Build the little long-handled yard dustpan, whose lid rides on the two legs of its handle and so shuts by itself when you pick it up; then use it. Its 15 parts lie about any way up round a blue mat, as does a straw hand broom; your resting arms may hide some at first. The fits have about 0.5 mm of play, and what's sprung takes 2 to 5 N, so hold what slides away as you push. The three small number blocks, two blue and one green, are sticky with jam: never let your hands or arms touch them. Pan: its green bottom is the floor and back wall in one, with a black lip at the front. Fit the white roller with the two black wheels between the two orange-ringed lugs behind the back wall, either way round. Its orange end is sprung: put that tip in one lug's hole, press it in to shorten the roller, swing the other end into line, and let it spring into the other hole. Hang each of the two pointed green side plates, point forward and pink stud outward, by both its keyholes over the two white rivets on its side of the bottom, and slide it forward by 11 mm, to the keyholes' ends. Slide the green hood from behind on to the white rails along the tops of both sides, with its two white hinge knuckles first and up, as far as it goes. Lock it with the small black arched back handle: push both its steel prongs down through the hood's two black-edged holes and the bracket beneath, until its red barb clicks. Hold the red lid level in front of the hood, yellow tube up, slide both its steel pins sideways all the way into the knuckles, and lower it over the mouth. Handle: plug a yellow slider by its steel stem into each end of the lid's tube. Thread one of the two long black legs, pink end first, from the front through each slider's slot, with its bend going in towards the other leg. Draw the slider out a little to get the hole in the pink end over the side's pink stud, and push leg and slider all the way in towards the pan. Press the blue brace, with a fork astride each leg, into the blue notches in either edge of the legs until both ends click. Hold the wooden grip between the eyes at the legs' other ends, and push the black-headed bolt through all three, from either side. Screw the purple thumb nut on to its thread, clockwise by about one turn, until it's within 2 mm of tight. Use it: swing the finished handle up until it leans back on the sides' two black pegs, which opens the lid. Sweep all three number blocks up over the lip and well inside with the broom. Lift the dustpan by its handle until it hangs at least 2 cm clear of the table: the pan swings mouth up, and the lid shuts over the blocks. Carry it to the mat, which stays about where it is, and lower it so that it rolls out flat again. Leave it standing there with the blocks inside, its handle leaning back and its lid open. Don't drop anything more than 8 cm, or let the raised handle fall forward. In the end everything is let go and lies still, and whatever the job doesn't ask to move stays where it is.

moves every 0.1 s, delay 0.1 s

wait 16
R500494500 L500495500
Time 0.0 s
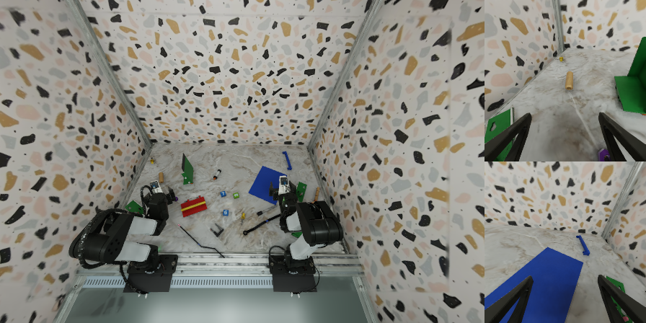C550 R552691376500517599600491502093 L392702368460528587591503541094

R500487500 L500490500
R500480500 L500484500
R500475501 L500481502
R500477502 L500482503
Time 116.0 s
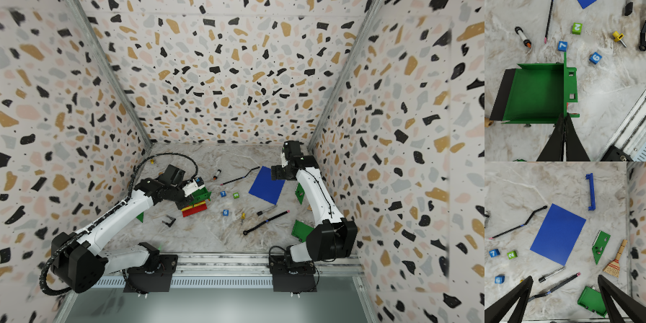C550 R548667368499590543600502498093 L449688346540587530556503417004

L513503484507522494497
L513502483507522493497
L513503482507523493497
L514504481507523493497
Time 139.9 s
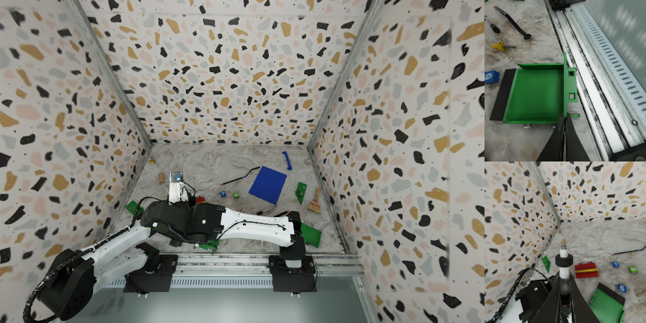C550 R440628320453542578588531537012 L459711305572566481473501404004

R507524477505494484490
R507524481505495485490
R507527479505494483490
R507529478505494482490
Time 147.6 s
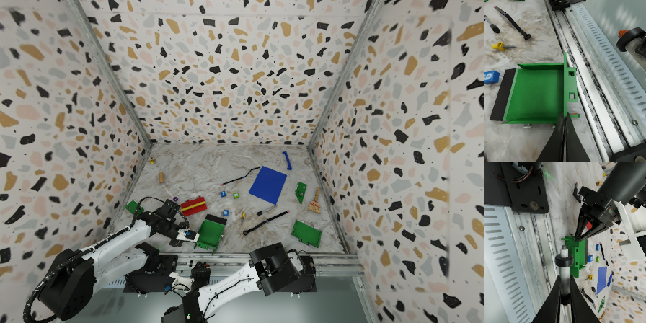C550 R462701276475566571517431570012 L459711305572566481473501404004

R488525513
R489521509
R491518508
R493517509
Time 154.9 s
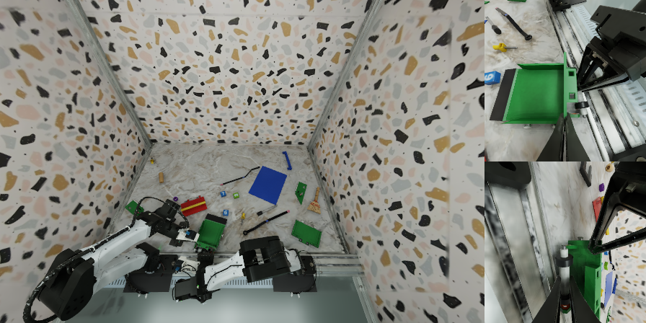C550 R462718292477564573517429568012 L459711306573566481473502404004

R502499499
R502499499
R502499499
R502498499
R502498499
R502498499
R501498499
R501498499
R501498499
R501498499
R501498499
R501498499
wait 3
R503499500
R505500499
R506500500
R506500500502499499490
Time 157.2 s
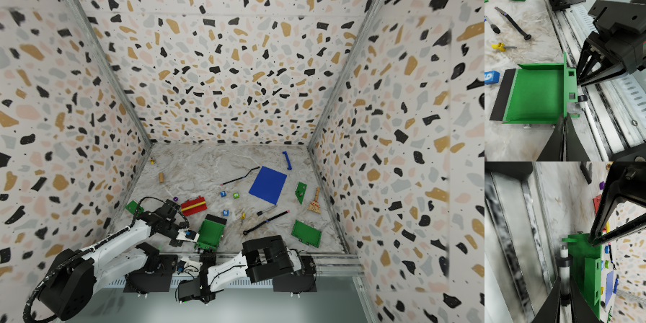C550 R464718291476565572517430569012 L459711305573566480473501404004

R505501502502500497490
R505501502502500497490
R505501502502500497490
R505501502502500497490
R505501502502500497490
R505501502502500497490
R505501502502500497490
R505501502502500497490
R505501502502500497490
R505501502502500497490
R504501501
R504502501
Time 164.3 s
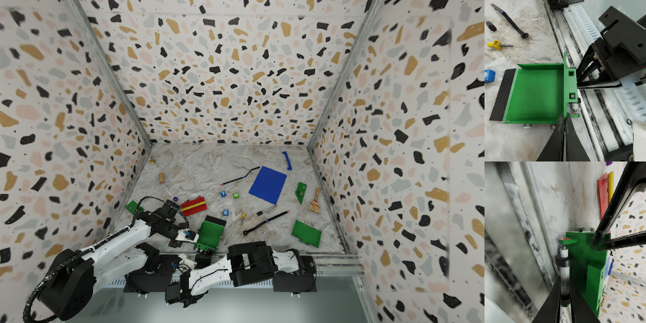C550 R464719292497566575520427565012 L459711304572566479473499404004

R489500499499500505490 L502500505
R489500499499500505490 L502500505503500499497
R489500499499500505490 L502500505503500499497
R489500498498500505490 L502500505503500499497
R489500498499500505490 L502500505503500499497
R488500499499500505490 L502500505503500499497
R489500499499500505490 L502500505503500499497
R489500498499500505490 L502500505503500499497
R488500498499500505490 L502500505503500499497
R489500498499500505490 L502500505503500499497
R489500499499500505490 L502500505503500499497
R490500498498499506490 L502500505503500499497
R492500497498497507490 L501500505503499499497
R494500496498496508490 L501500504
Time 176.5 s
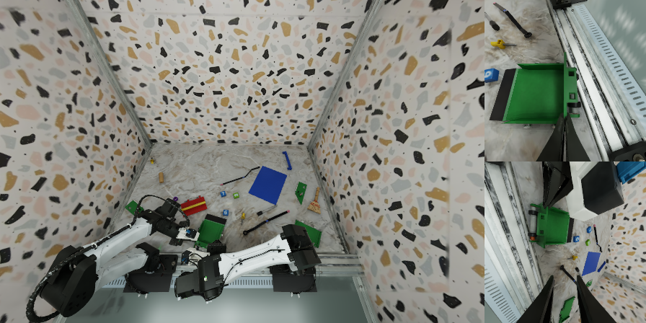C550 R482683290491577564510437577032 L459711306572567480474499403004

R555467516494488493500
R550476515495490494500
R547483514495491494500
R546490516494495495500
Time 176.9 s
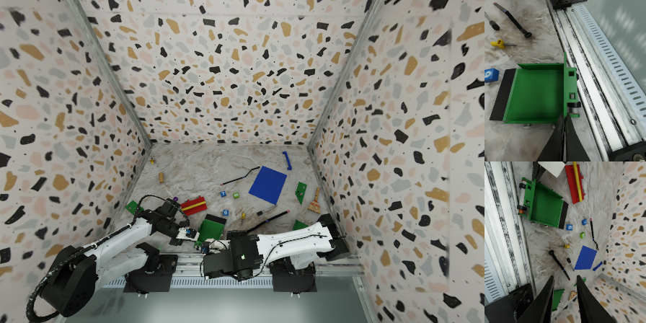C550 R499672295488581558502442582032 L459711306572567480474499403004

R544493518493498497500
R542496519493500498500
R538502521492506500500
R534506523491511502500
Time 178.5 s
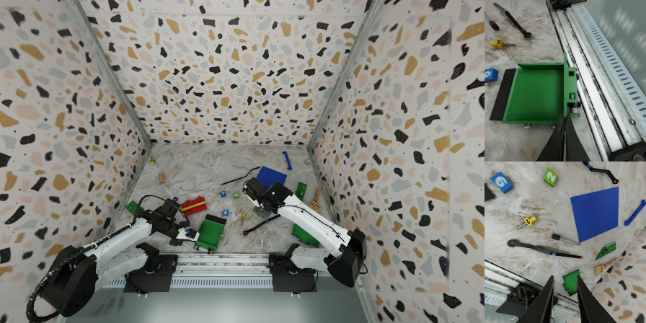C550 R529680330511594533568469566032 L459711306572566479474498403004

R511511535501521511500
R513511536502522511500
R516512536502522510500
R518512535503522510500
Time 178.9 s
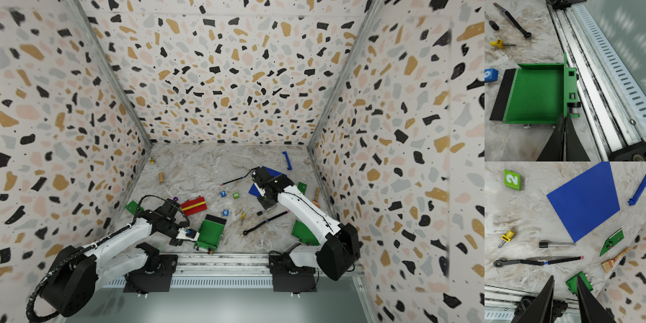C550 R535685341513595528585475546032 L459711306572566479474498403004

R510507525504514508500
R512506525504514508500
R517507526504515508500
R515506523504513507500
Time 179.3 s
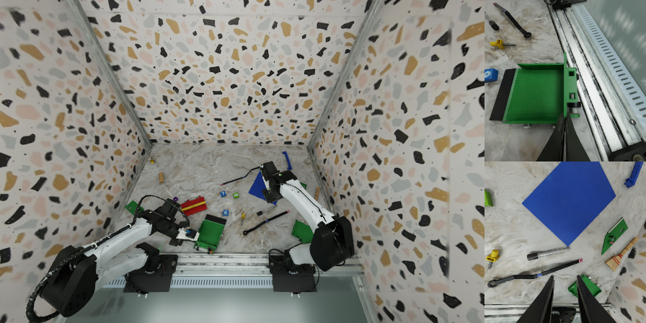C550 R541689349513596524594480528032 L459711306572566479474498403004

R518506524504514507500
R517505522505513507500
R517506522505512507500
R512502518505508505500
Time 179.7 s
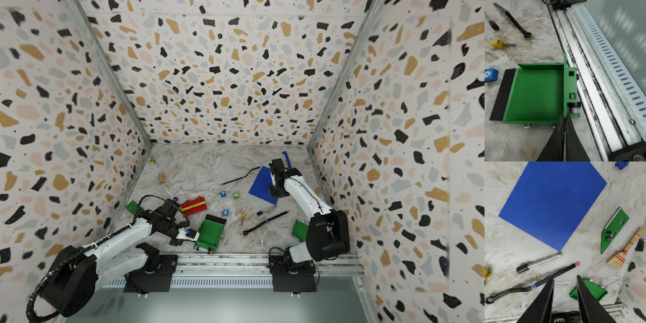C550 R548692355513597522598485511032 L459711306572566479474498403004

R508501515505506504500
R507501513505505504500
R509501513504506504500
R509501512504506504500
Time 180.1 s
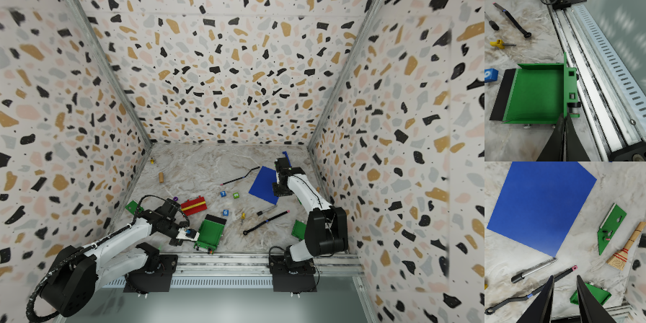C550 R553694359512597522599487502032 L459711306572566479474498403004

R507501511504504503500
R505500511505503503500
R505499511505503503500
R506500511504503502500
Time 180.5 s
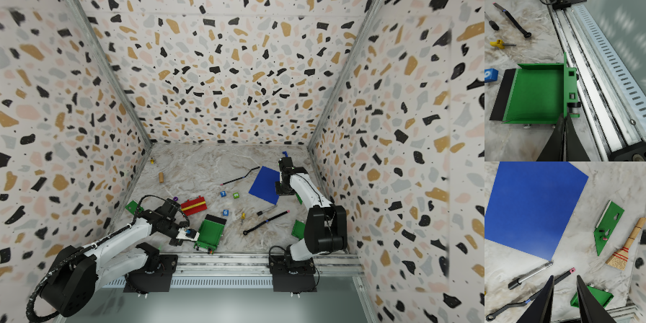C550 R556695361512597521599489496032 L459711306572566479474498403004

R505500510503503502500
R503499509503502502500
R500497508504501502500
R499495509505500502500
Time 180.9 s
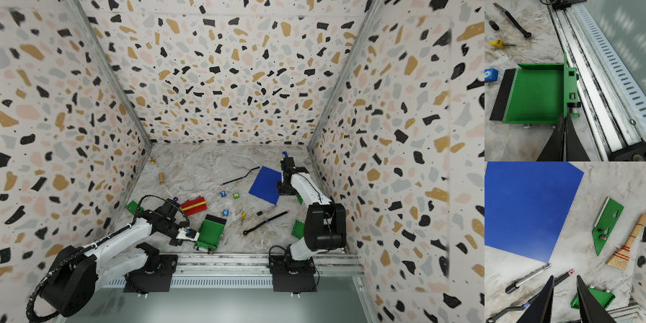C550 R558696361512597520599490492032 L459711306572566479474498403004

R499494509505499501500
R499494508505499501500
R499494508505499501500
R499494508505499501500
R499494507504499501500
R499495507504499501500
R499494507504499501500
R499494507504499501500
R499495507504499501500
R499494507504499501500
R499494507504499501500
R499494507504499501500
R513500511505505503500
R526505515505512504500
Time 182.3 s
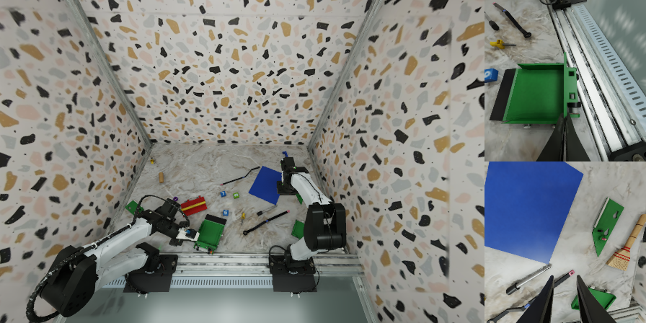C550 R558696362511597521599490491032 L459711306572566479474498403004

R529507515504513504500
R530510514504514504500
R529509514505514505500
R529507514506513505500
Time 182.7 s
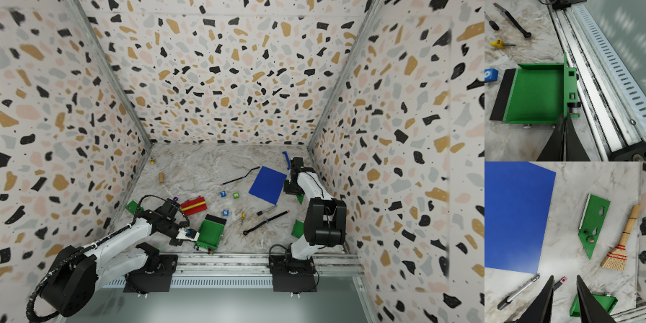C550 R568699365511597519597494476032 L459711306572566479474498403004

R527507511505512504500
R521505510505509503500
R516504509505507503500
R513503509505506502500
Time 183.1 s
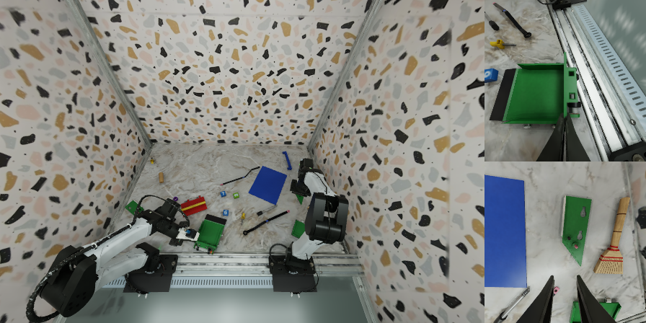C550 R578702367511597519592497462032 L459711306572566479474498403004

R510501508504504502500
R508501507503503502500
R507501506503503501500
R508500507504503501500
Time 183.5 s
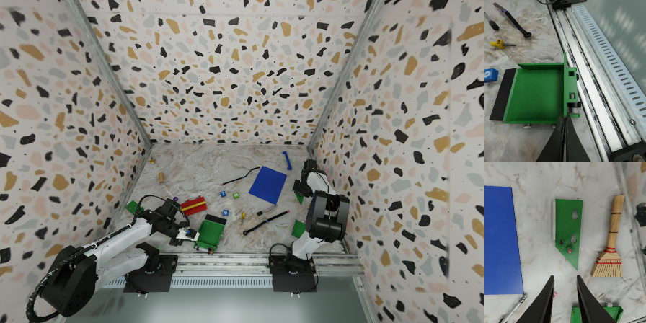C550 R581704367510598519590499457032 L459711306572566479474498403004

R509499507504503501500
R510500507504503501500
R507500506503502501500
R504498507503501500500
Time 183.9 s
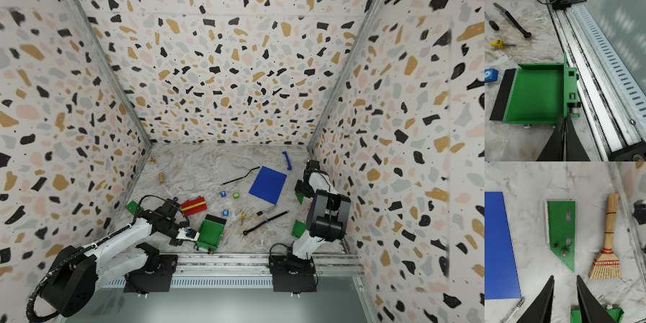C550 R584705368510598520588500453032 L459711306572566479474498403004

R501497507504500500500
R501496507504500500500
R501496507504499500500
R500497506503499500500
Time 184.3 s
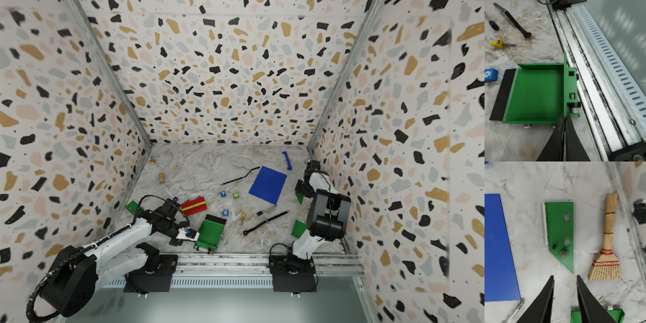C550 R585705368510597520588501452032 L459711306572566479474498403004

R500497506503499500500
R501497506503499500500
R501497506503499500500
R501497506503499500500
R501496506503499500500
R501497506503499500500
R501497505
R501497505
R501497504
R501497504
R501497504
R501497504
R501497504
R501497504
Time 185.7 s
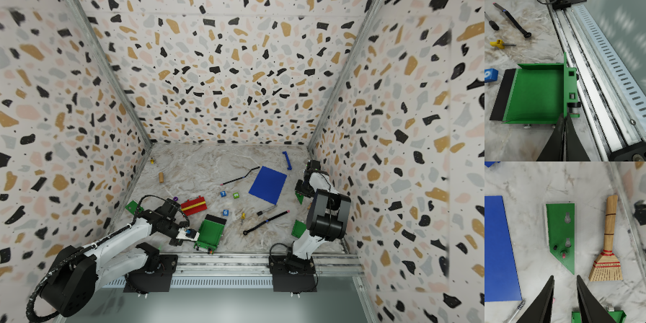C550 R585705368510597521588501452032 L459711306572566479474498403004

R501497503
R500498502
R500498502
R500498502
R500498501
R500498501
R500498501
R500498501
R500498501
R500498501
R500498501
R501503503
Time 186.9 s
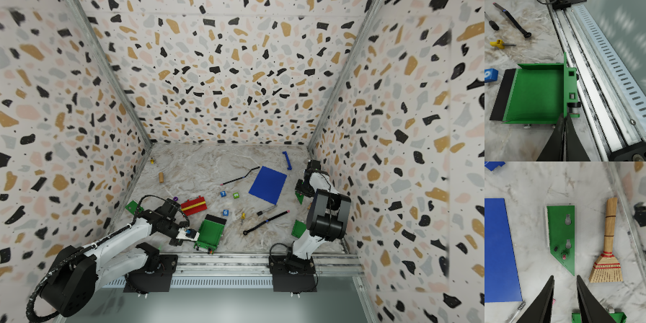C550 R585705369510597522588502452032 L459711306572566479474498403004

R502509505
R502514506
R502519506
R502523504
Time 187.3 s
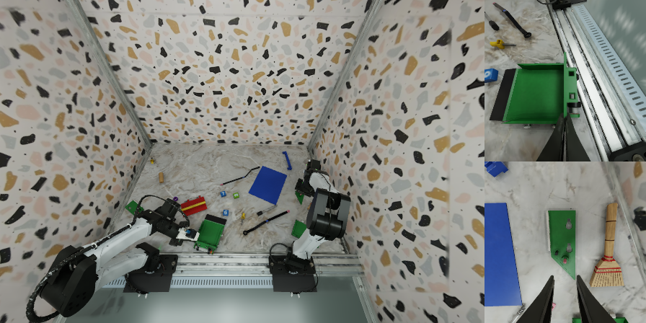C550 R585705371510597524588502453032 L459711306572566479474498403004

R501523502
R501521500
R501515500
R501513500
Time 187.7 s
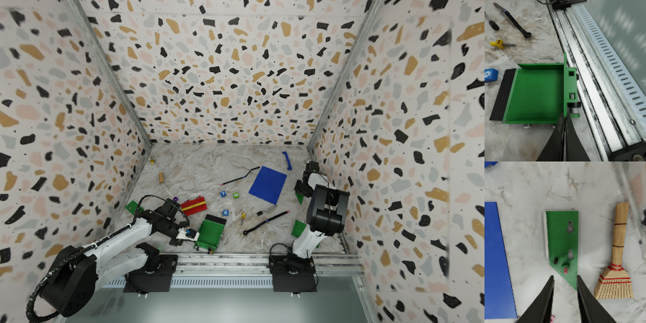C550 R586710372510597524588502453032 L459711306572566479474498403004

R501513499
R501516498
R500517498
R500516498
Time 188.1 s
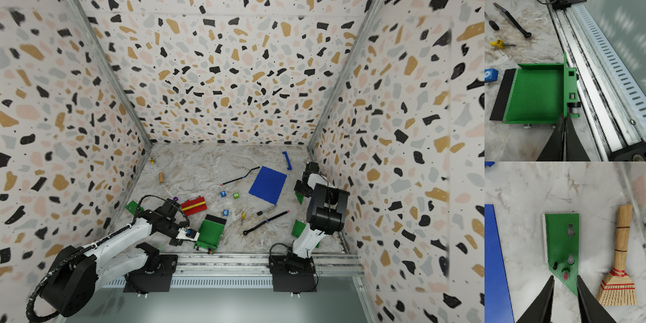C550 R586712374510596524588502453032 L459711306572566479474498403004

R500513497
R499510496
R499509495
R499509495
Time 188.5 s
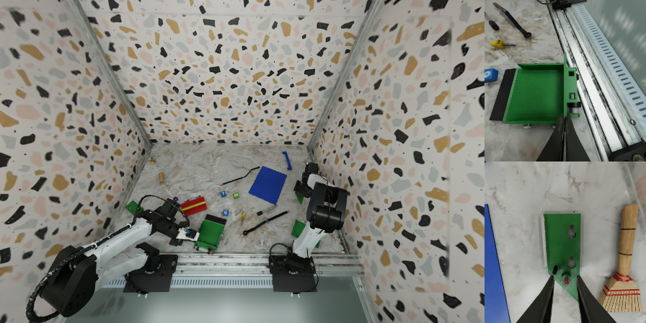C550 R587714374510596525588503453032 L459711306572566479474498403004

R499508495
R499508495
R499508495
R499508495
R499508495
R499508495
R499505496
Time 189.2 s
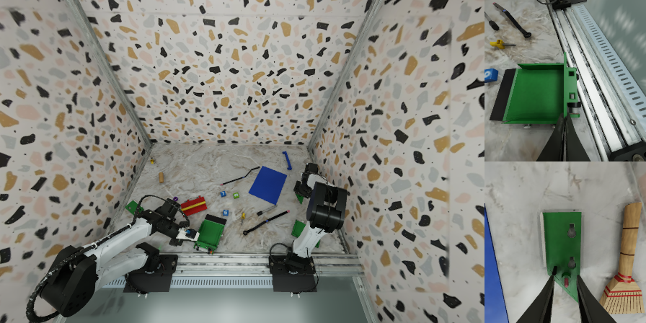C550 R587715374510597524588502453032 L459711306572566479474498403004

R500502498
hold
hold
R500501499500500500468
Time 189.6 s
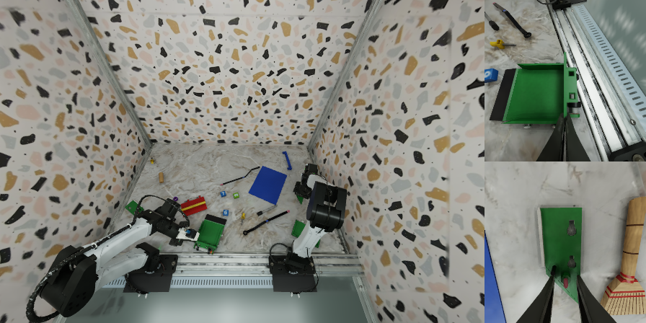C550 R586716373510597523588502453032 L459711306572566479474498403004

R500500500500500500468
R500500500500500500488
R500500499500500500488
R500500499500500500488
hold
R500494499
R500489499
R500486499
R500486499
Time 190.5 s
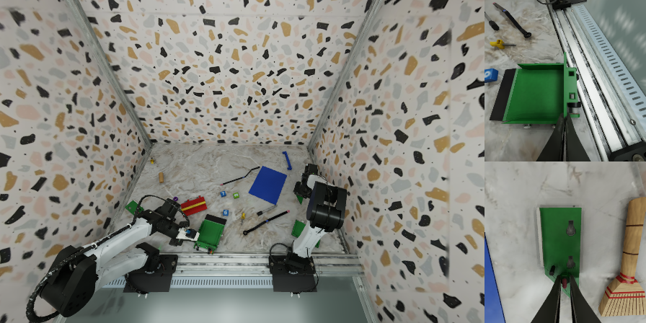C550 R587716373510597523588502453013 L459711306572566479474498403004

R500483499
R500481500
R500478501
R500476502
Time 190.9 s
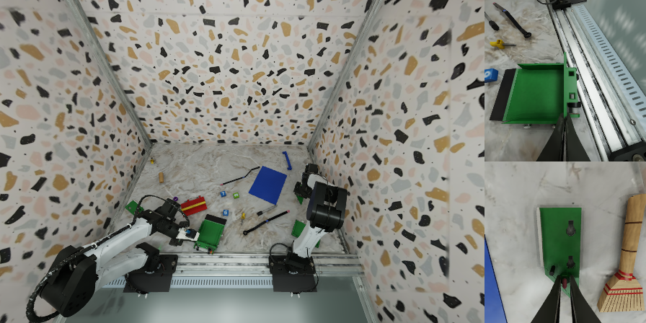C550 R586715372509597521588502452013 L459711306572566479474498403004

R500474504
R501476505503500499490
R501479505503500499490
R501482505503500499490
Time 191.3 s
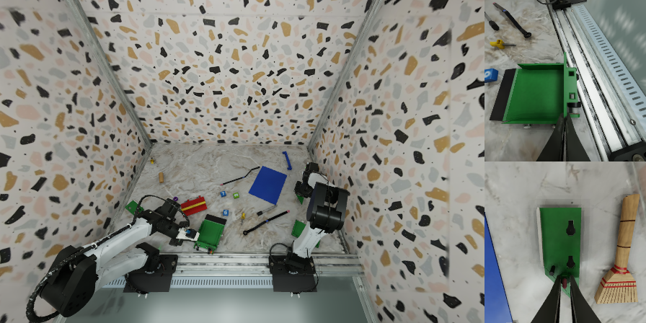C550 R586713371509598520588502452013 L459711306572566479474498403004

R501483505503500499490 L500500500500500500529
R501483506504500499490 L500500500500500500529
R501483506504500499490 L499501500500500501520
R501483506504500499490 L497504500
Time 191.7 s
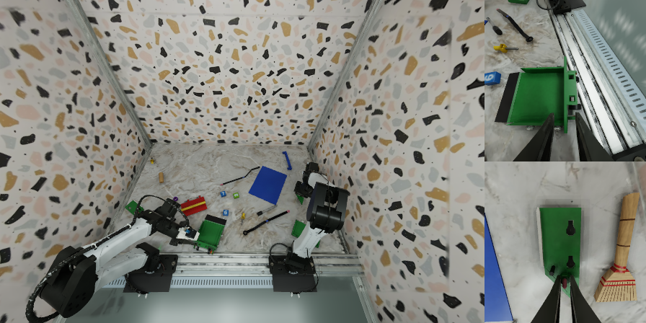C550 R586713371509598519588501452013 L460710306574565479473499404031

R501483506504500499490 L496504500500499503500
R501482506504500499490 L496504500500499503500
R501483506504500499490 L496504500499500503500
R501483506504500499490 L496505499499500503500
R501483507504500499490 L496504500499500503500
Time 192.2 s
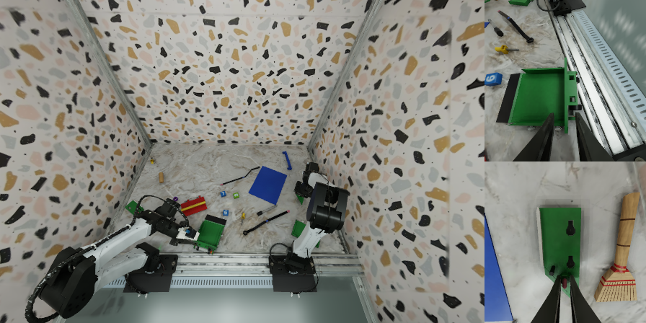C550 R586713371509598519588501452013 L460709306574564480473500404031

R502482507504500499490 L496504500500499503500
R502483507504500499490 L496504500500499503500
R501483506504500499490 L496504500500499504500
R501483506504500499490 L496505500499499504500
R501483506504500499490 L496505500499499504500
R501483506504500499490 L496505500499499504500
R501483506504500499490 L496505500499499504500
R501483506504500499490 L496505500499499504500
R501485506504500499490 L496505500499499504500
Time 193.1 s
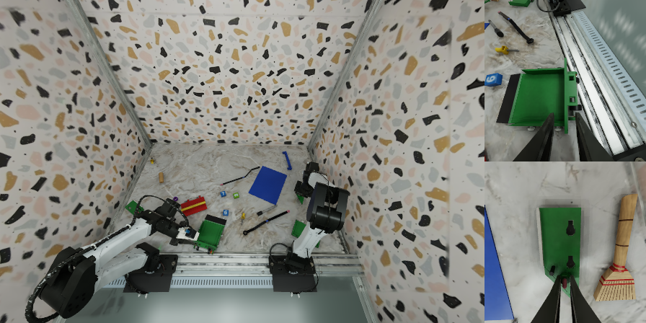C550 R586713371508598519588502452013 L460709306574564480473500404031

R501490504503500499490 L496505500500499504500
R500497501 L496505500500499504500
L496505500500499504500
L495505501499499504500
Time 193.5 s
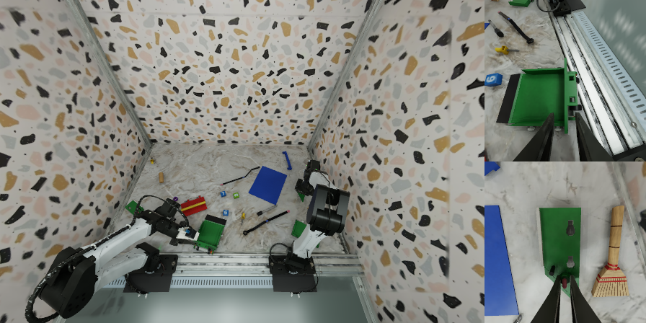C550 R587709373510597523588502453014 L460709306574564480473500404031

L495505501499499504500
L492505501499499505500
L488504502499498506500
L485500503499499506500
L483496503500500506500
L483492502501501505500
L482492499500502505500
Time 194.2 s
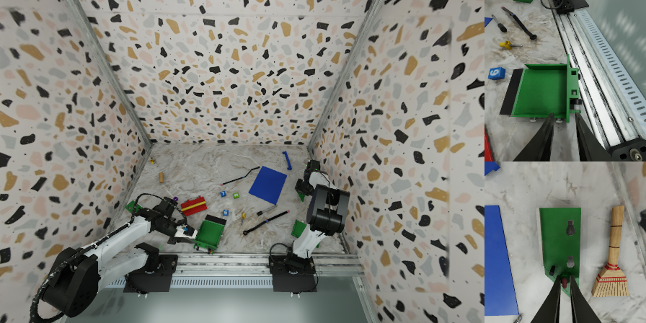C550 R587709373510597523588502453014 L457709307574565481476498403031

L482492497499503505500
L482492496499503505500
L482492495499503505500
L482492495498503505500
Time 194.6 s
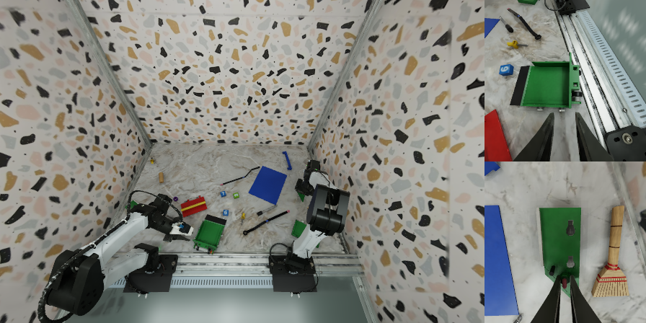C550 R587709373510597523588502453014 L453705309574565483477500403031

R485500503501496503490 L485496496500505507511
R470499506501492506490 L489501496501507509511
R459499508502490509490 L491506496502508511506
R451498508502488511490 L492507499503508512500
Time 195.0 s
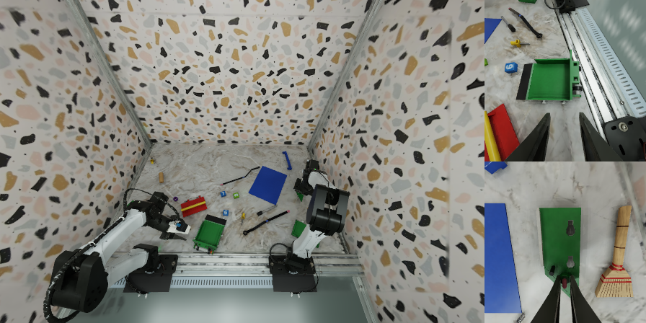C550 R583708374507597524590505456014 L450703310571568483475502403042

R450497506502488511490 L492507502504508513500
R451496504502488511490 L492507505506507513500
R450496501501488512490 L493507508507506513500
R449496498501489512490 L493507510508506513500
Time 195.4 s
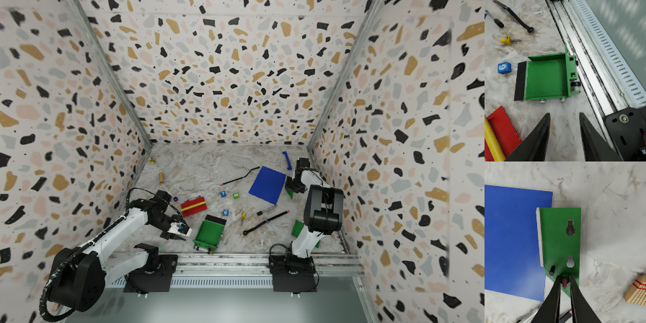C550 R568707376494596526594514469014 L450704310564574481468504405042

R450496496500489512490 L494506512508505513500
R450496494500489512490 L495505515510505514500
R450496492499489513490 L496504517511505514500
R451497490499489513490 L496503518511504514500
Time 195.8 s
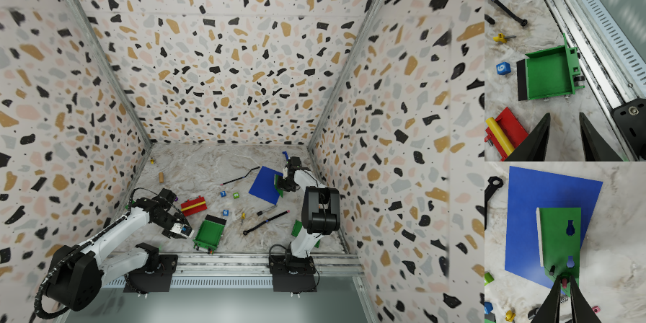C550 R553705376482595527595524481014 L450705313557581483460509409042

R451496488498488513490 L496502520513503514500
R451495485498488513490 L498501522514503514500
R452494485498488513490 L499500523515502514500
R452493482497488513490 L501497525516501513500
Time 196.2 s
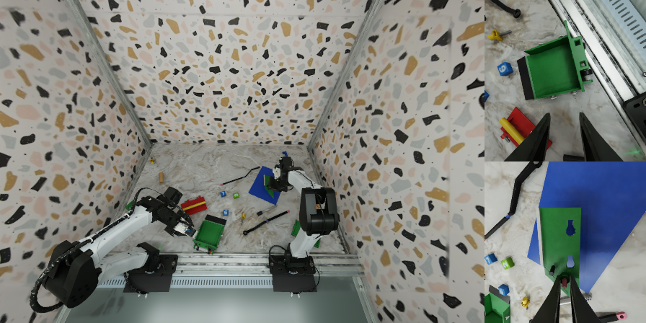C550 R539703373469592523594533493014 L451706317548587489453515413042

R452493481497488513490 L503495527517501512500
R453493479496488512490 L504494527517500511500
R453492476496488513490 L506491529518500510500
R454491474495488513490 L508489529519499509500
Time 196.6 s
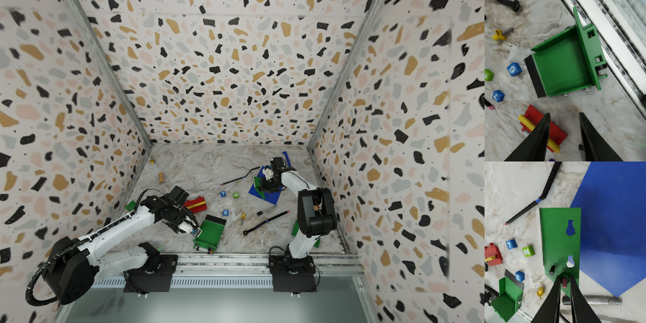C550 R525700368457589518590543504014 L454705322541591499447522418042

R456491473495488513490 L510486529520499508500
R457490472494487513490 L512484529521498507500
R458490469494487513490 L514481530522497506500
R459490469494487513490 L515479530522496505500
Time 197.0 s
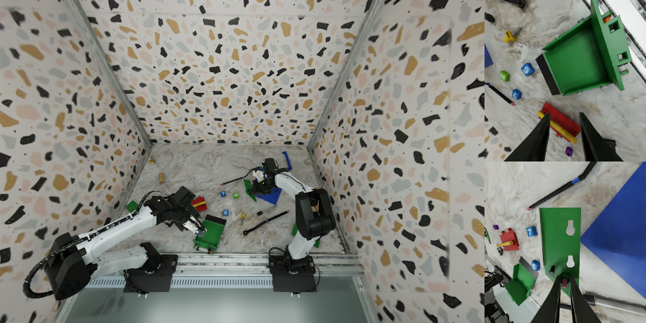C550 R512697361447584509585551514014 L459701327536592511442532425042

R460489466493487513490 L518476529523496503500
R461488465493487513490 L520473529523495501500
R463488464492487512490 L520471528523495500500
R464487461492487512490 L519470526522494498500
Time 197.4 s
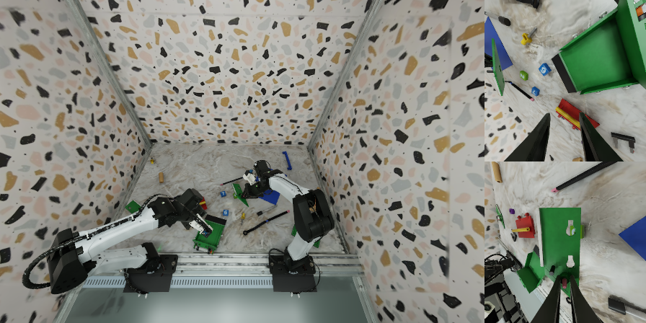C550 R502694354439580500578559522014 L464696331535591524439541432042

R465486460491487512490 L519470524521493497500
R468486460491487512490 L517471522519493497500
R478489470493491510490 L512475520515493497500
R482490473493492508490 L510477519514493497500
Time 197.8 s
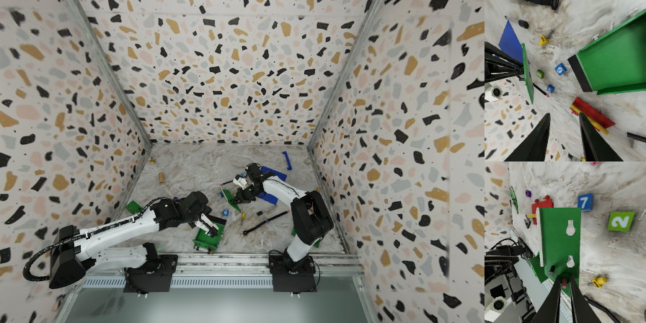C550 R492690343433574488568567529014 L471690334537586536439552440042

R485491475493493508490 L509478517512493497500
R484491475493492508490 L510479515512494496500
R485491476493493507490 L509479515511494496500
R489492480494494506490 L507481514510495496500
